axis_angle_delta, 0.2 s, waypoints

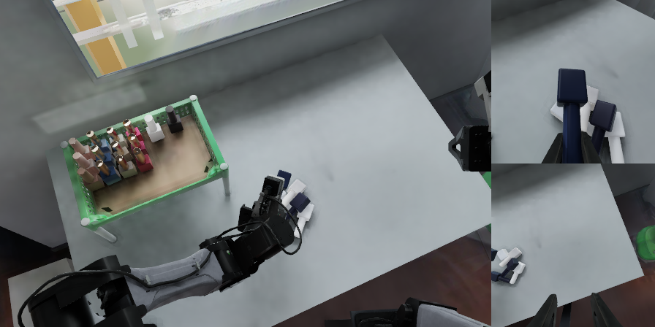R 283 -355 321, 48 2 -88, 0 -100 -2, 35. L 268 -53 86, 73 -39 -56, -40 -91 11, 17. Camera 31 23 878, 39 -2 -92, -5 -100 0

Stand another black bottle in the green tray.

right position: 0.0 0.0 0.0; rotation: 0.03 -1.00 0.06 0.1; gripper: 3.6
left position: 0.5 1.1 5.4; rotation: 0.79 -0.02 -0.61 11.4; gripper: 0.1
